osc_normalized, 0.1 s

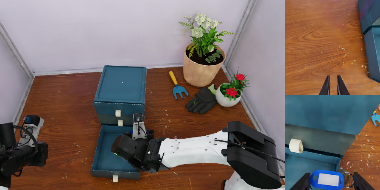R 264 -13 108, 86 2 -52, 3 -100 1, 62. L 198 310 172, 62 -9 -78, -15 -99 -1, 12. Camera -115 4 776, 65 -6 -76, -9 -100 0

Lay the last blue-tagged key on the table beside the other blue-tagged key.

[0.007, -0.052, 0.001, -0.001, -0.002, -0.008, 0.53, 0.000, 0.000, 0.000, 0.000, 0.000, 0.000, 0.74]
